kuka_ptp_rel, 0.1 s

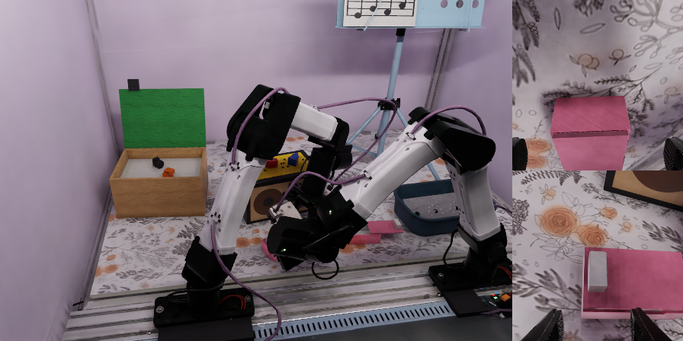R joints 93 116 71 -23 50 53, 113 123 65, 76 27 -59, 42 -90 13, 34. L joints -54 119 89 -78 -2 11, 190 56 59, -16 27 -95, -91 -42 3, 72. Camera -568 289 688, 84 -13 -52, -15 -99 1

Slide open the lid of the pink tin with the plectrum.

R: PTP_REL {A1 0.06, A2 0.08, A3 0.02, A4 0.00, A5 0.03, A6 0.09}
R: GRIP(34.4)
L: PTP_REL {A1 -0.03, A2 0.27, A3 0.34, A4 -0.23, A5 -0.10, A6 0.00}
L: GRIP(72.5)
